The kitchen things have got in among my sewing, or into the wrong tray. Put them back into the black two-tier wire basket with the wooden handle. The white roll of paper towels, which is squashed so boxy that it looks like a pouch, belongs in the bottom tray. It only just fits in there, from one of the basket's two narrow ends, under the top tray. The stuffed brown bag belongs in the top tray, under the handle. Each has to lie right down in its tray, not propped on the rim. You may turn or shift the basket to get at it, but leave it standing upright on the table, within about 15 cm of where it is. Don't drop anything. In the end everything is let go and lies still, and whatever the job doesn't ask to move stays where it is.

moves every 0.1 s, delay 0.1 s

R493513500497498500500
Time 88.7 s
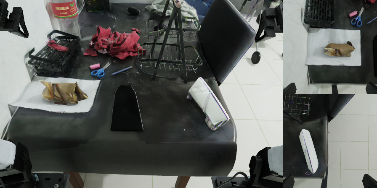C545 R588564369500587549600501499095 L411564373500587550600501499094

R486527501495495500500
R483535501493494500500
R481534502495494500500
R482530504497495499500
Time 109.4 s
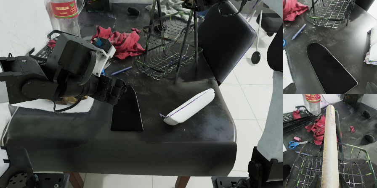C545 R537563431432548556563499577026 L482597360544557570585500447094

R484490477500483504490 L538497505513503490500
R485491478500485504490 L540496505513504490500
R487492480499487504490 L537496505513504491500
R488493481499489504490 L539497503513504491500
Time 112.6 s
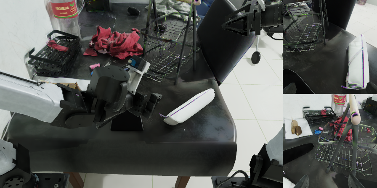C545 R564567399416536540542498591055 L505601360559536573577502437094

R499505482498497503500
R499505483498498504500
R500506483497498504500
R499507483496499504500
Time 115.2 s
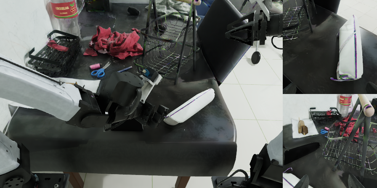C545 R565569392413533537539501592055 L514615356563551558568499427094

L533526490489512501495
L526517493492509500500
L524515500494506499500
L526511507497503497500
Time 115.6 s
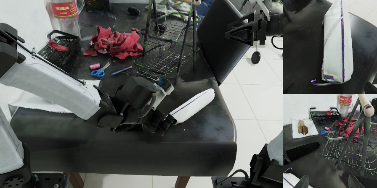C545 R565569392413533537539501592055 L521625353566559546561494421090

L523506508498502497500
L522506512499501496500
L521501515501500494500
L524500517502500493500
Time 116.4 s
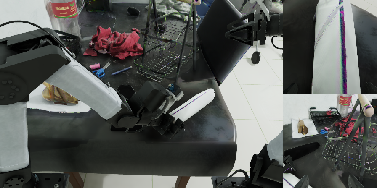C545 R565569392413533537539500592055 L529633357565562543560493420090

L515496512502500494500
L514496511502500495500
L515494511502500494500
L515494511502500494500
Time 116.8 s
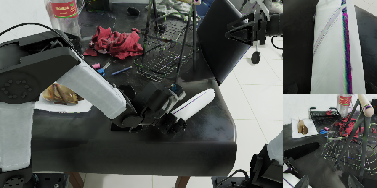C545 R565569392413533537539500592055 L531635359565562543560492420090

L513494511502500494500
L511493509502500495500
L509491508502500495500
L509490507503500495500
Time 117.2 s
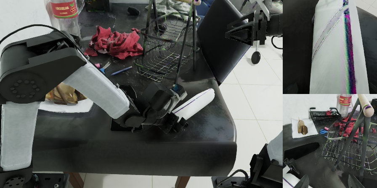C545 R565569392413533537539500592055 L533636359566562543560492420090

L508490507502500495500
L508491507502500495500
L507492506502500496500
L505495504502500497500
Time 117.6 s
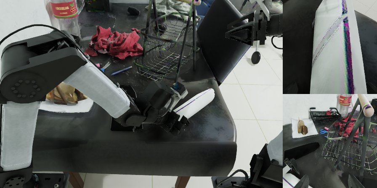C545 R565569392413533537539500592055 L534635361567560544560491420090

L502498501
hold
hold
hold
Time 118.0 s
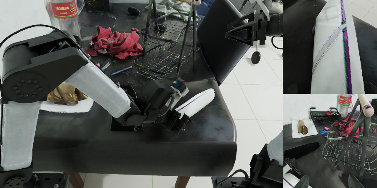C545 R565569392413533537539500592055 L535634361569558544559491420090

L499502499
L499502499
L499502499
L499502499
L499502499
L499502499
L499502499
L499501499499500501460
L499501499499500501460
L499501499499500501460
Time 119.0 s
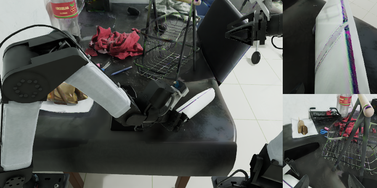C545 R565569392413533537539500592055 L535634361569558544559491420067

L499501499499500501460
L499501500500500501460
L499501499500500500460
L499495499
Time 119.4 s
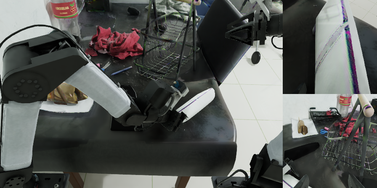C545 R565569392413533537539500592055 L535634361568558544559491420067

L499489499
L497474498502500504490
L495459497505500507490
L489446499508500510490
L485438502512499511490
L472439507515499514490
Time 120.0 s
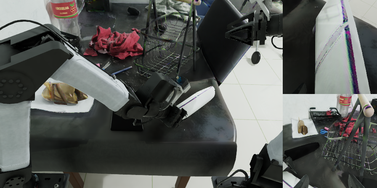C545 R565569392413533537539500592055 L533624361564562546559499419067

L459446511516498518490
L447453516517498521490
L442456519518497522490
L443459523517497521490
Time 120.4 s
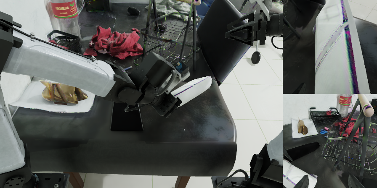C545 R565569392413533537539500592055 L522612363553565553556520420067

L446462523516497519490
L454467519514498516490
L456469520513498515490
L456469521513498514490
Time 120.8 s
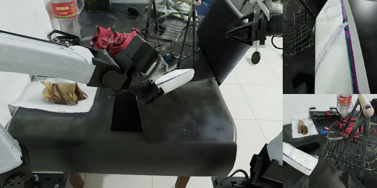C545 R565569392413533537539500592055 L508606369541567561551539423067

L459470520512498512490
L458470522512498512490
L458472523512499512490
L461475521511498511490
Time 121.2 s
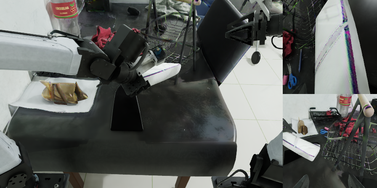C545 R565569392413533537539500592055 L497601376533567567546551427067

L463477520510499510490
L467479516509499509490
L470481515508499508490
L474483512507499507490
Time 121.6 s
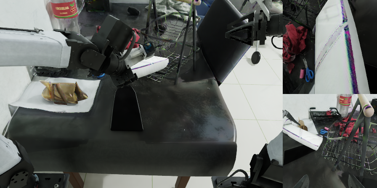C545 R565569392413533537539500592055 L488598382526565571541559431067

L479485508506499505490
L483486507506499503490
L485486507505499502490
L486486508505499502490
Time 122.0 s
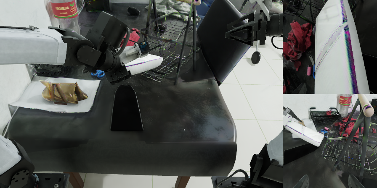C545 R565569392413533537539500592055 L484598385523565572536563431067

L487487508505499501490
L489487508505499501490
L490487508505500500490
L493487506504500499490
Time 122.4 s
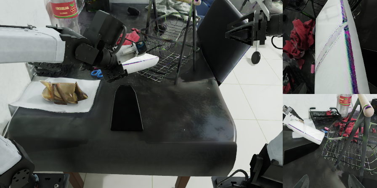C545 R565569392413533537539500592055 L481598387520565573534565432067

L495487505504500498490
L498487503504500497490
L499487502504500497490
L499487502504499497490
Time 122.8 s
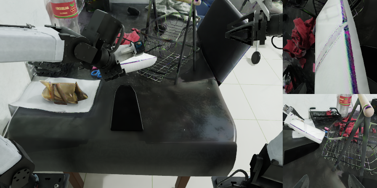C545 R565569392413533537539500592055 L480598388520565573533566432067

L499487502504499497490
L499487502504499497490
L499488502503499497490
L500490502503499497490
L500494502
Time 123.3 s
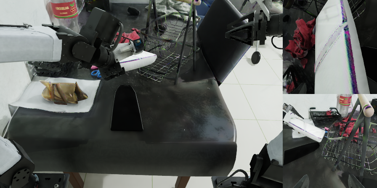C545 R565569392413533537539500592055 L479596388521563575534567434067

L501497501
hold
hold
hold
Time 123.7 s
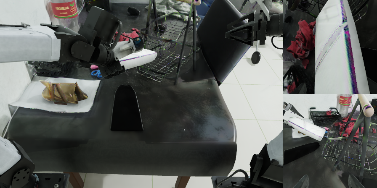C545 R565569392413533537539500592055 L480595388521562575535567435067

L504503505500502499490
L509506509500504499490
L515508516500504499490
L522513520499503500490
L529517525495502499490
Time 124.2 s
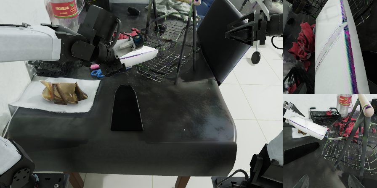C545 R565569392413533537539500592055 L482595391523561576535567435067

L533515528493501498490
L534513529489499493490
L533516528484496490490
L528523523478494488490
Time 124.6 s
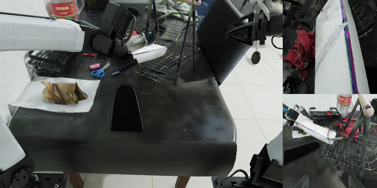C545 R565569392413533537539500592055 L492598401525564572538562431067

L526522519477493486490
L519518510481494488490
L516517507481494489490
L516517505482494489490
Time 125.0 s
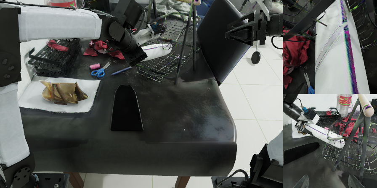C545 R565569392413533537539500592055 L498600407529572563549546426067

L515519506482495490490
L513519505482494489490
L511518503482494490490
L511517503482494490490
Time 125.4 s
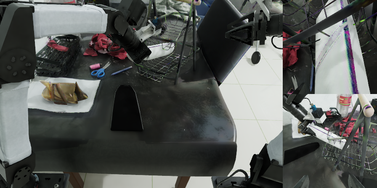C545 R565569392413533537539500592055 L501602410533576556557531424067

L509515501484496492490
L509516501483495491490
L509517500482494490490
L509517501482494490490
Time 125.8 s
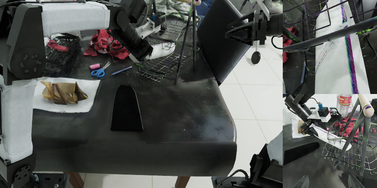C545 R565569392413533537539500592055 L503603411537579548563517424067

L507516499486496493490
L505514498489498495490
L504512496492499498490
L503513497493499499490
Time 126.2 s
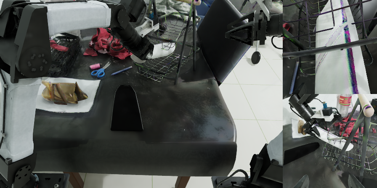C545 R565569392413533537539500592055 L504604412540580544567508426067

L503513497493500500490
L503513497494500500490
L502512497495500500490
L500510497496500501490
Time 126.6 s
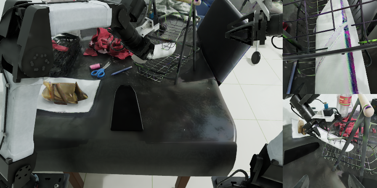C545 R565569392413533537539500592055 L505605412541581543567505426067

L499508497497500501490
L499507497497501501490
L498506497
L498504498
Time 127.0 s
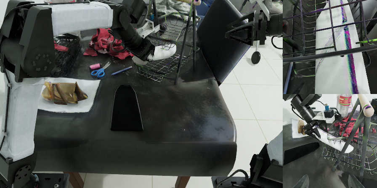C545 R565569392413533537539500592055 L505607412542582540567503426067

L498502499
hold
hold
hold
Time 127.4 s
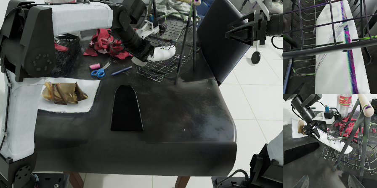C545 R565569392413533537539500592055 L505607411541582540567502426067

L500498501505499496509
L501495501509499491500
L501493501514498485500
L503478504520498479500
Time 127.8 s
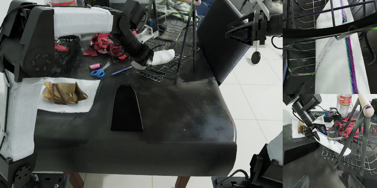C545 R565569392413533537539500592055 L504613410543581540567501426068

L505468507524498476500
L507466509526499474500
L509464511528499473500
L509460511529499472500
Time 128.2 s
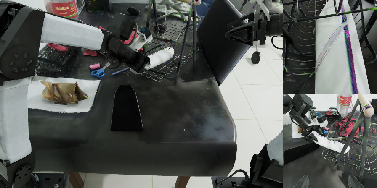C545 R565569392413533537539500592055 L503615409555566552569500428068

L509457510530499472500
L508454509531499471500
L508452508532499470500
L507453508532500470500
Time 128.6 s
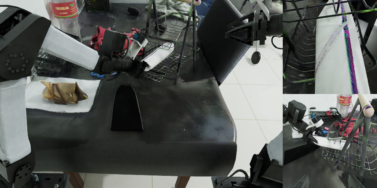C545 R565569392413533537539500592055 L504614410564543563570500428068

L506458508526500476500
L505458506521500482500
L504455504517500486500
L503457503515500488500
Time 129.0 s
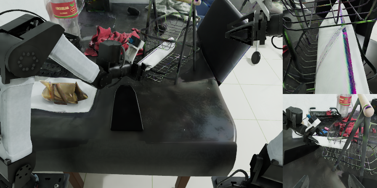C545 R565569392413533537539500592055 L505613412569528567570500428068

L502462502513500489500
L501466501512499490500
L500472500510499492500
L500478500508499494500
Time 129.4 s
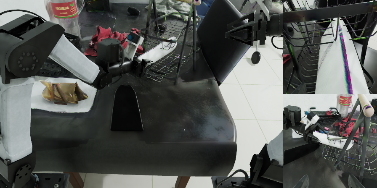C545 R565569392413533537539500592055 L506608412570520569570501428068

L500482500506500496500
L500484500505500497500
L500487500504500498500
L500490500503500499500
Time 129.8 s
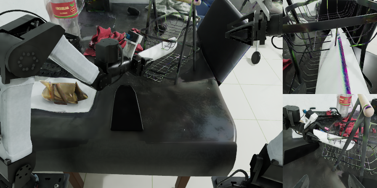C545 R565569392413533537539500592055 L506606412570516569570501429068

L500492500
L500493500
L500495500
L500496500
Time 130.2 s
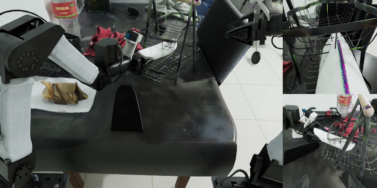C545 R565569392413533537539500592055 L506605413571514569570502429068

L500498500
hold
hold
hold
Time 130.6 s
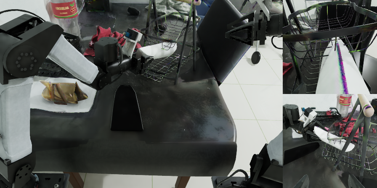C545 R565569392413533537539500592055 L506604412571513570570502429067

L500502500
L500502500
L500502500
L500502500
L500503500
L500502500
L501506501499500502500
L502509503498500504500
L507512508499500505500
L513513513499500505500
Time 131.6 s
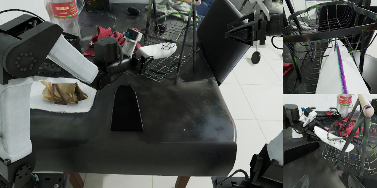C545 R565569392413533537539500592055 L506604413571514569570503428067

L519515520499500504500
L523521525498499503500
L525526525497499503500
L524526523497499502500
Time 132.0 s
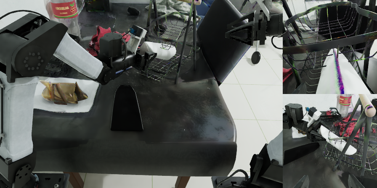C545 R565569392413533537539500592055 L511604419571514569570505428067

L520521518
L516521515
L514521512
L513523511
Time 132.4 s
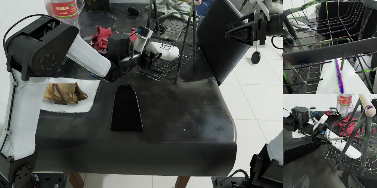C545 R565569392413533537539500592055 L515606423570515569570505428067

L511522509
L509523507497499501500
L507526505496499502500
L506529504495500502500
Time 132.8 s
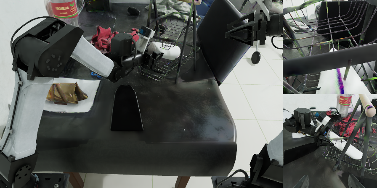C545 R565569392413533537539500592055 L516607424570514570570506429067

L506532504495500502500
L505531503495500502500
L505531502495500502500
L505530502495500502500
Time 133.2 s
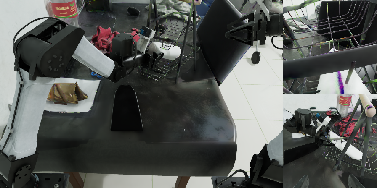C545 R565569392413533537539500592055 L517607425570514570570506429067

L505530502495500502500
L505529502495500502500
L504529502495500502500
L503528500495500502500
L502526498495500502500
